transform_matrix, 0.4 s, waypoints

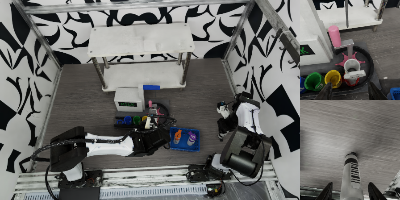R 184 -408 87, 0 0 -100, 20 -98 0, 56. L 231 -48 132, 88 -16 -46, -19 -98 -2, 55. Camera -144 -34 933, 53 -1 -85, -5 -100 -2
right matrix: 0.980 0.198 -0.004 0.184 0.198 -0.980 -0.001 -0.408 -0.004 0.000 -1.000 0.087; gripper: 0.056
left matrix: 0.445 -0.185 0.876 0.231 -0.098 -0.983 -0.158 -0.048 0.890 -0.016 -0.456 0.132; gripper: 0.055

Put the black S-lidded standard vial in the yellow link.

right matrix: 0.980 0.198 -0.005 0.184 0.198 -0.980 -0.002 -0.408 -0.005 0.001 -1.000 0.087; gripper: 0.052
left matrix: 0.447 -0.188 0.874 0.231 -0.100 -0.982 -0.160 -0.050 0.889 -0.016 -0.458 0.132; gripper: 0.056
